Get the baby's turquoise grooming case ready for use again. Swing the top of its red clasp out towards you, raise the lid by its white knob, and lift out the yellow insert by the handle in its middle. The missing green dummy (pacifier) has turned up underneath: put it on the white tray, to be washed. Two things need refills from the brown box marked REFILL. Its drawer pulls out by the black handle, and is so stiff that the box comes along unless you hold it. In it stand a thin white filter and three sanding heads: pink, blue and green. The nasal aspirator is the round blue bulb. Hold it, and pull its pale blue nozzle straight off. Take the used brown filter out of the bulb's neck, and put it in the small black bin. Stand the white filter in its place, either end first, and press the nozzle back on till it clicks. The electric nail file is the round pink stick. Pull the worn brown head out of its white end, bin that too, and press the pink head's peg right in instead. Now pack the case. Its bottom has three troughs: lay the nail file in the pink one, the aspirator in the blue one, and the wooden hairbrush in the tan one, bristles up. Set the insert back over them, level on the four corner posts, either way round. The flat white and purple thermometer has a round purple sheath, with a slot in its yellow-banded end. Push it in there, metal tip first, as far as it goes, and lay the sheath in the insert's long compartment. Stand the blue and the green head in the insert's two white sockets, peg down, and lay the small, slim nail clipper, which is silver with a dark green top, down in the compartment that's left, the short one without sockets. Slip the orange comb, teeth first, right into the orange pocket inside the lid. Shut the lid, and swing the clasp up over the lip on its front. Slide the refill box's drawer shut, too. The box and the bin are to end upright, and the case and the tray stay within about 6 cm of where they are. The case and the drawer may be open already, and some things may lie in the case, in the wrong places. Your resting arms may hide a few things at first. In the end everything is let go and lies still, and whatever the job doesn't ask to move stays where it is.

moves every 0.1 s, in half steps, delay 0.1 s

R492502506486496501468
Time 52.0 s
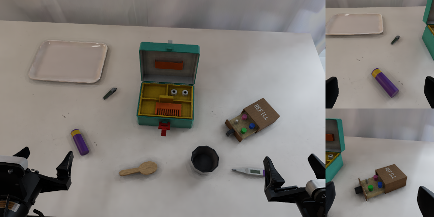C560 R571627291492526596600504507100 L432634298509543590600499490100

R484504512471492502468
R476502518461490502483
R470500520458488501500
R464502525457486500500
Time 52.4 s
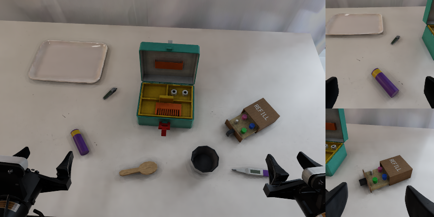C560 R569628293488541590599506510069 L432634298509543590600499490100

R460504527457486500500
R454506532457488500500
R451506534459488498500
R446506541459490496500
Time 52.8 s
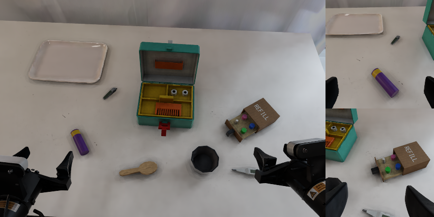C560 R562629298481562576598510516069 L432634298509543590600499490100

R441508544458488494500
R437508550460492493500
R433508550463494490500
R441508542470496493500
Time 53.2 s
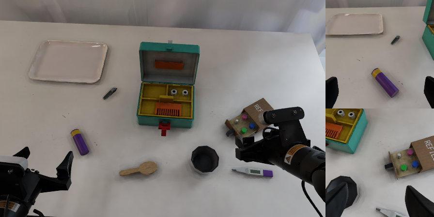C560 R552630306479579558597511519069 L432634298509543590600499490100

R444508542474500492500
R441510544477500490500
R437508550477502490500
R437508552480504490500
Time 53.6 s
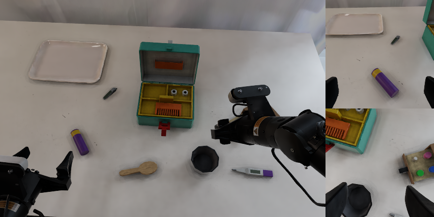C560 R541632314482588544598510518069 L432634298509543590600499490100

R436510551483506490500
R436510551484508489500
R436508551487510490500
R438508551490510490500
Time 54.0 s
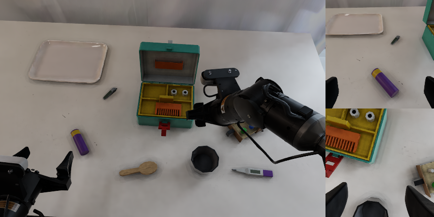C560 R530633323488593536599508514069 L432634298509543590600499490100

R438508551493512490500
R438508551496514491500
R438508551497514492500
R443508548498514491500
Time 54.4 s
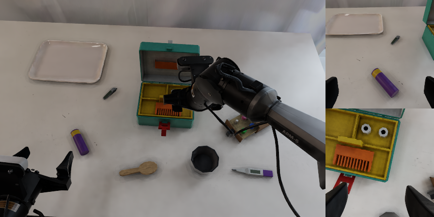C560 R518635332494594533600504507069 L432634298509543590600499490100

R461506532500510493500
R469504526501510494500
R474502525502510496500
R474502525502510496500
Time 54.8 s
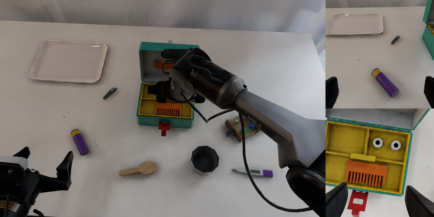C560 R510636338498594533600502501069 L432634298509543590600499490100

R478502521502508496500
R484502515500506497500
R487500512500506497500
R488500511
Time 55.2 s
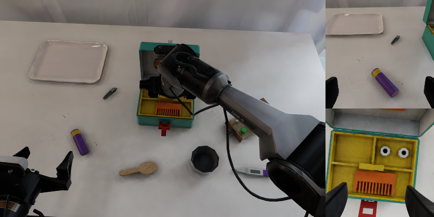C560 R506637342499594534600502497069 L432634298509543590600499490100

R488500511502504496500
R491500512
R491500512502504496500
R495500506
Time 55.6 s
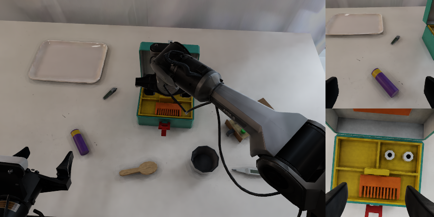C560 R504637344500594534600502495069 L432634298509543590600499490100

hold
hold
R503498500
R503498500
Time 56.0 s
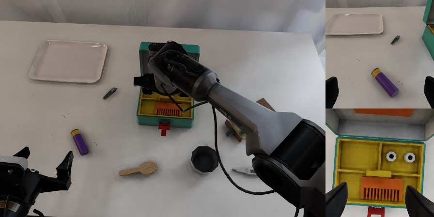C560 R503638344501594534600501494069 L432634298509543590600499490100

hold
hold
hold
hold
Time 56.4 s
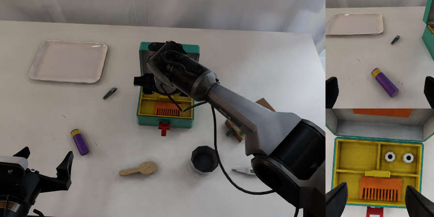C560 R503637344502594535600500494069 L432634298509543590600499490100

R500526507498500501500
R501548514
R499552516498502501500
R501554514
R504546515498502501500
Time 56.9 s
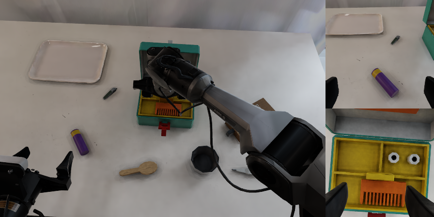C560 R502643345502594534600500494069 L432634298509543590600499490100

R505540514
R507532512
R506528511
R506524511
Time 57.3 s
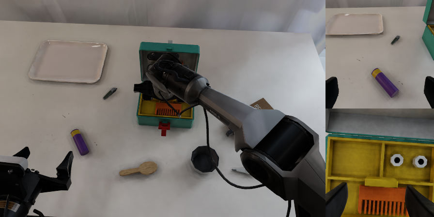C560 R502649347502594533600500494069 L432634298509543590600499490100

R507524510
R506524508
R508524507
R508522507
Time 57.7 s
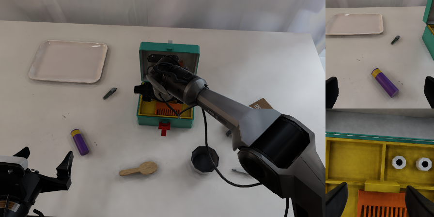C560 R502652347502594533600500494069 L432634298509543590600499490100

R508516507
R508512507
R506508505
R508506504
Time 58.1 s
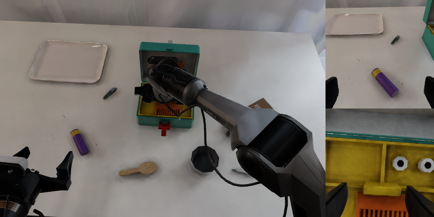C560 R502653348502594533600500494069 L432634298509543590600499490100

R506506505
R506506505
R505504504
R504504502
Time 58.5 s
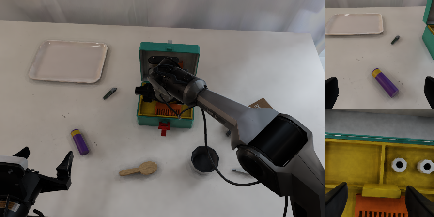C560 R502654348502594533600500494069 L432634298509543590600499490100

hold
hold
hold
hold
R500500500498500501460
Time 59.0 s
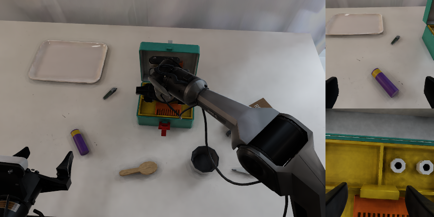C560 R503654348502594533600501493069 L432634298509543590600499490100

R500500500497500500460
R500500500500500500460
R496500498500500500460
R498500497498500501460
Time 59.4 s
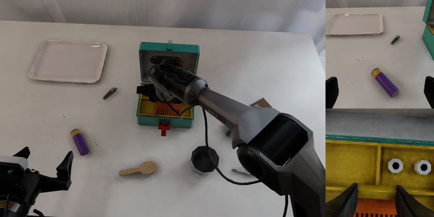C560 R503654349502594533600500493044 L432634298509543590600499490100

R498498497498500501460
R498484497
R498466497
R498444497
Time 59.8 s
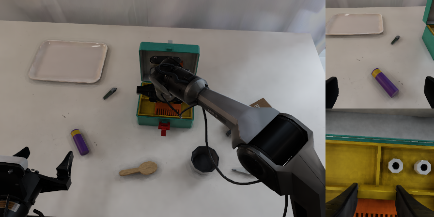C560 R503654348502595533600500493044 L432634298509543590600499490100

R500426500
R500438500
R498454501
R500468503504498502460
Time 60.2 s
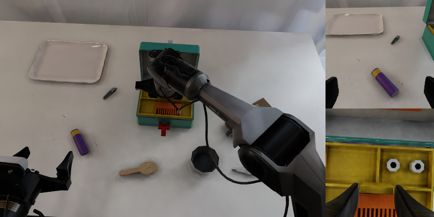C560 R503648348503595531600500492033 L432634298509543590600499490100

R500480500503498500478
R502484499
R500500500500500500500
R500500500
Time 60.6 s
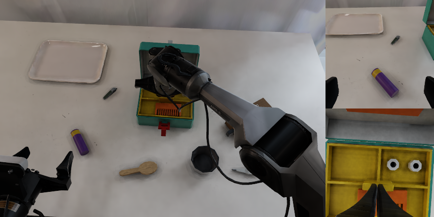C560 R503646348502595532600500493000 L432634298509543590600499490100

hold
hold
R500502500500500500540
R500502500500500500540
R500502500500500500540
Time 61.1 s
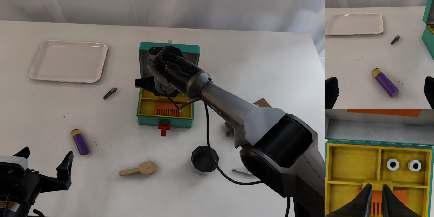C560 R503646348502595532600500493022 L432634298509543590600499490100

R500502500500500500536
R500502500500500500522
R500502500500500500508
hold
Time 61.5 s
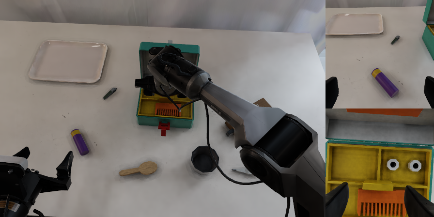C560 R503646348502595532600500493067 L432634298509543590600499490100

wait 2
R502514499
R502524499
R502530496
R502524499502500499500
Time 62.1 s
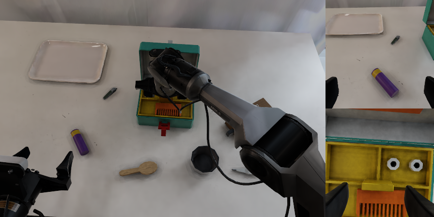C560 R503648348502595532600500493068 L432634298509543590600499490100

R501522502
R501518504
R501520504
R501522504
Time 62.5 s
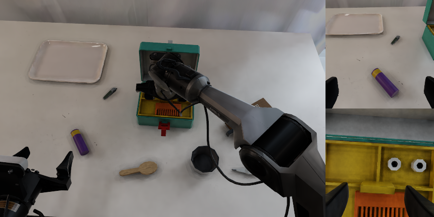C560 R503651348502595532600500493068 L432634298509543590600499490100

R502524506
R502520506
R502514503
R504508502
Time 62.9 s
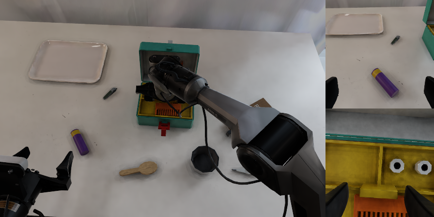C560 R503653348502595532600500494068 L432634298509543590600499490100

R504504502
R504504502
R504504502
R504504502
R503504500
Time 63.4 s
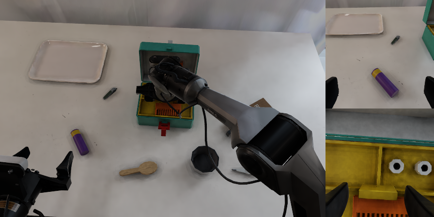C560 R503654349502595532600500493068 L432634298509543590600499490100

hold
hold
hold
R500500500500500500460
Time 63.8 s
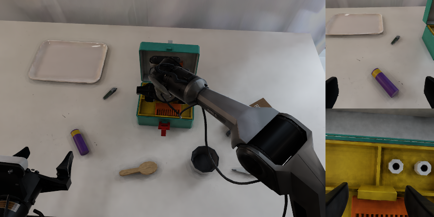C560 R503654349502595533600500493068 L432634298509543590600499490100

R500500500500500500460
R500500500500500500460
R500500500500500500460
R500500500500500500460
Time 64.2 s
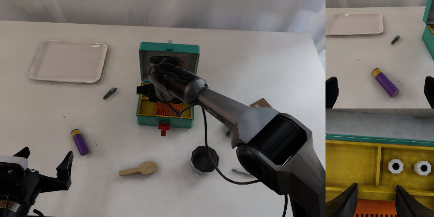C560 R503654349502595533600500493044 L432634298509543590600499490100

R500500500500500500460
R500484500
R500468500
R502444499
R500424500
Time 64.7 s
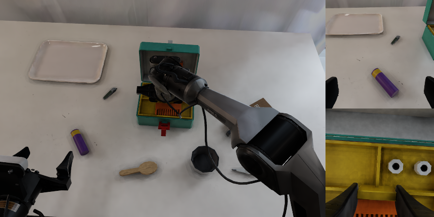C560 R504653349503595532600499493044 L432634298509543590600499490100

R498434501
R496450501
R494466502
R496474501
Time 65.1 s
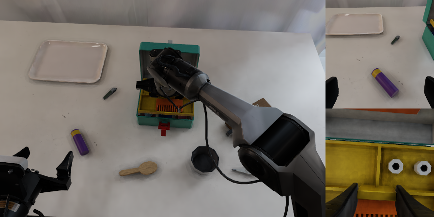C560 R504648348505595532600498493044 L432634298509543590600499490100

R496474501
R496474501
R497478502
R497484502
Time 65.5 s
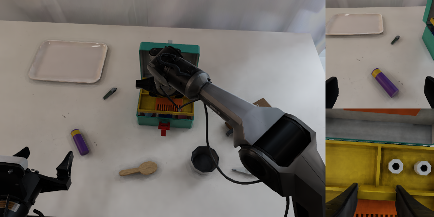C560 R504646348504595532600499493044 L432634298509543590600499490100

R498492501
hold
hold
hold
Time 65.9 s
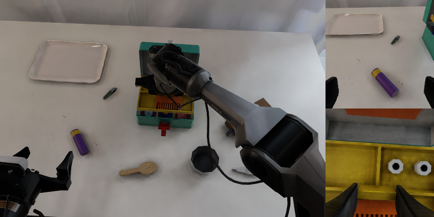C560 R503645349503595532600499493044 L432634298509543590600499490100

R528502491 L507502502490502500460
R557502480 L512502506482506499460
R576506475502498499490 L516500508474508499465
R555508484 L514500505480506497484
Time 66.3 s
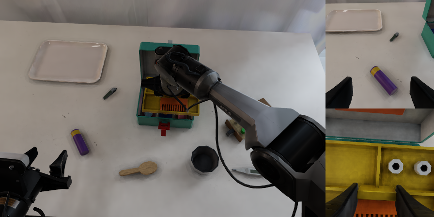C560 R509644346503595532600499493044 L433634298510548587599499490061

R555508484 L519502506480508497494
R563508480 L523506508476510498500
R576508475 L526506508473512498500
R555508484503496500490 L522504506480508497500
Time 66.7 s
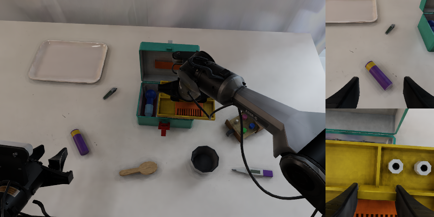C560 R520644342503595532600499493044 L435634299513557581599496486050

R555510484 L525504506479508498500
R562510479 L529506508476510498500
R575510474 L531506512473510500500
R554510479 L522506509480508500500
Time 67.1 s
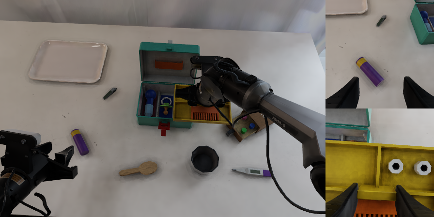C560 R531644339502594533600499494044 L439634301519566573598493481050

R554508479500498500490 L526506511480506500500
R560508477 L532508513476510501500
R574510472500496500490 L540506517473510500500
R554510479 L528506511480508503500
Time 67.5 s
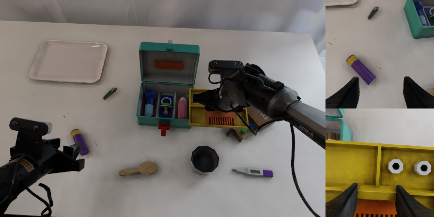C560 R542644335502594533600499495044 L444635303522574563597491477050

R554510479 L535506514480508503500
R560510477 L543508518475508504500
R574510472 L552508523472510506500
R554510479 L538506517480508503500
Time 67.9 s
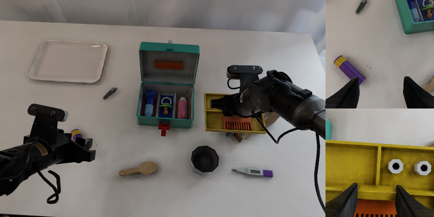C560 R553644331502594533600499495044 L450635306524581553596489473050

R554510479500498500490 L544508519481506504500
R562510479 L555512524479506508500
R575510474502496499490 L570508530476506508500
R554510479 L550508523482504509500
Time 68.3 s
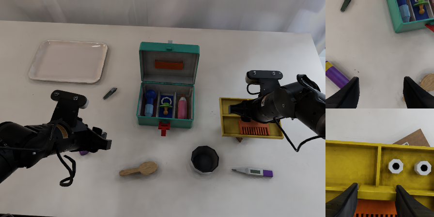C560 R564644327502594533600499496044 L459636311523587543595489471050

R554510479 L548510521483500508500
R560510477 L555508524486500508500
R572510473 L566510531486498511500
R553510480 L548508521489498508500
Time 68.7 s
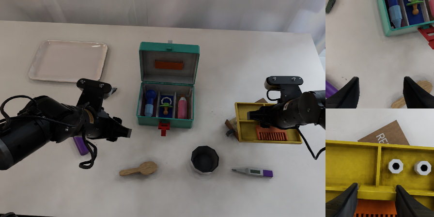C560 R575644323502594534600499497044 L468637316520592535595490470050

R554508479499498498490 L547508522492496509500
R562508476 L554510525492496509500
R576510471 L567510532492494509500
R554512475 L550508523493494508500
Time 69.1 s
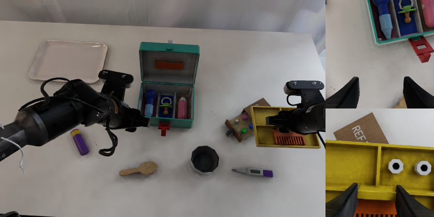C560 R586644320503594534600498497044 L478637321516594531596493472050

R552518473 L547508522496492508500
R558524471498496501490 L552510526499492508500
R570528467 L564510532499490508500
R551524474 L547508522499492506500
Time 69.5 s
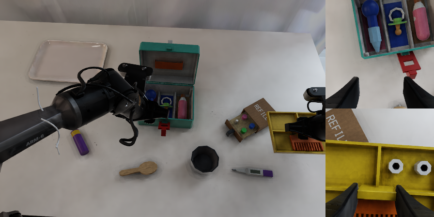C560 R597645316503594535600498498044 L487638327512594531597496476050

R549536478 L547508522499490506500
R555548476 L552508526502488506500
R565558474496498501490 L564508532504484505500
R547546480 L547508522504488505500
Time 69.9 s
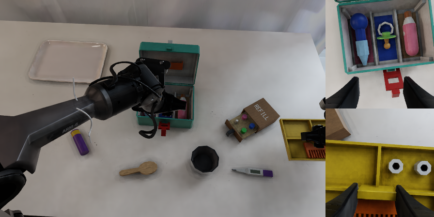C560 R607648312502594535600498499044 L497639332508594533598498482050

R534550485 L522506509501492504500
R526556488 L503506500
R523560488 L498506497
R520556487 L498506497
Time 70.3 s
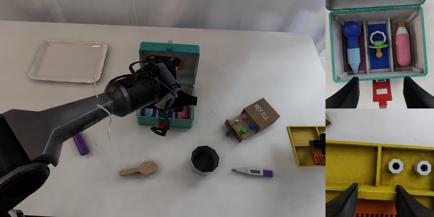C560 R614655310502594534600497501044 L501639334506593535599498486050

R516546488 L498506497
R508542491 L498506497
R502538493 L498504497
R497536492 L500502497
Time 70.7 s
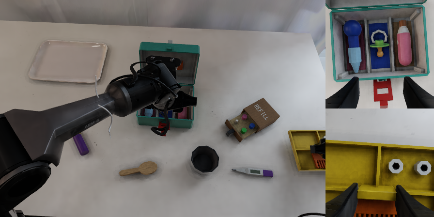C560 R617660309502594535600497501044 L501640334505594535599499486050

R495536494
R494536492
R494536492
R494530492
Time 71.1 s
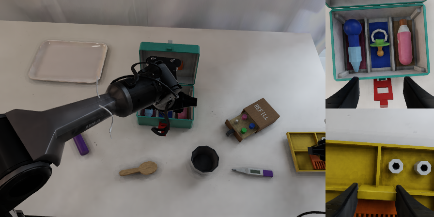C560 R617663310502594535600497501044 L501640334505594535599500486050

R494524492
R494520492
R493518490
R493518490
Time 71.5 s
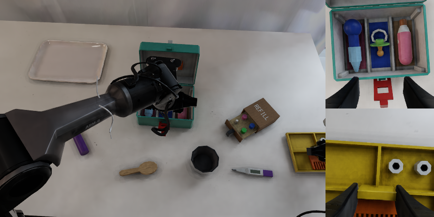C560 R617664310503593535600497501044 L501640334505594534599500486050

R493518490
R494514492
R495510494
R495510494
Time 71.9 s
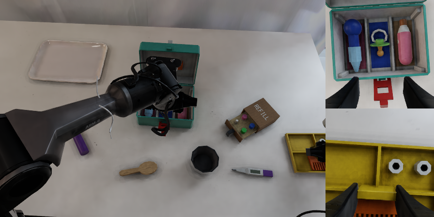C560 R617665309502594535600498500044 L501640334505594534599500486050

R496510495
R496508495497498502540 L504518525500498500508
R495508494497498502540 L506536548500494500508
R496506495498498501540 L508544557500494500505
R499478496497498500528 L506544561502494499500
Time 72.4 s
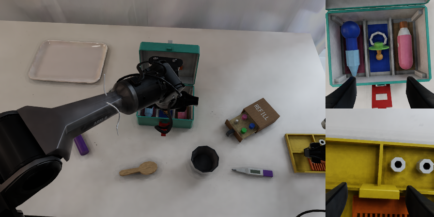C560 R617667309501594534600499500078 L502644337503594534599501488057

R501460494494500499513 L508536557502494496500
R501450494494500499505 L507528552504496495500
R503448500494500499500 L506522545505496496500
R504452502 L506518538
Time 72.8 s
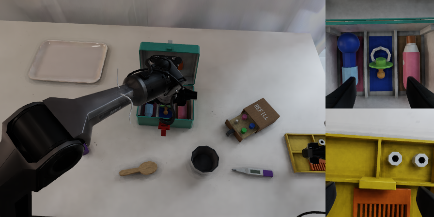C560 R617663307502595531600498499098 L503651345502594533600501492058

R502464503 L505508526
R506470498489500498500 L503502518
R508474494480500500500 L501498512
R511474492474500499500 L503496510
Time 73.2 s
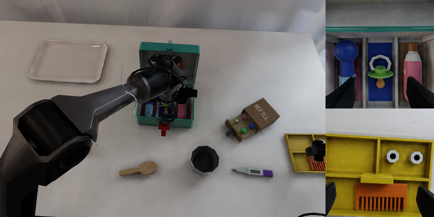C560 R617659306502596527600498499098 L503653348501594534600501493058

R507482492482500499500 L502496509
R506486491480500500500 L502496509
R507486490477500500500 L500498507
R509482488473500500500 L499498506
